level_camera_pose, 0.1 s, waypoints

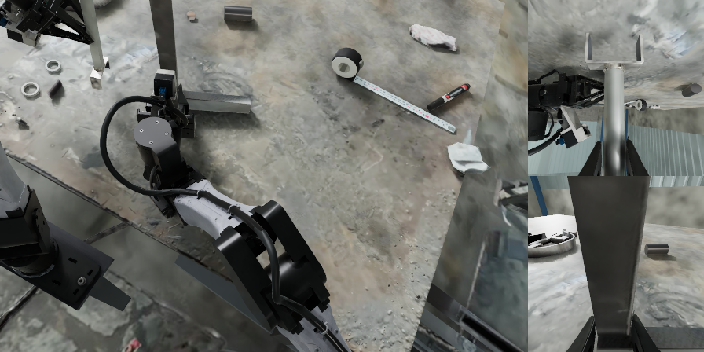R -83 658 458, 0 10 99, 100 0 0, 30. L -222 564 495, 73 68 -9, 8 5 100, 20. Camera 716, 14 91 40, 99 -15 0
R479665365500510599600500500030 L445641374573568491508505600020

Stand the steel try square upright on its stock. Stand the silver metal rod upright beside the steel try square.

R480660366503507600600498497000 L446636376577563497503501600000
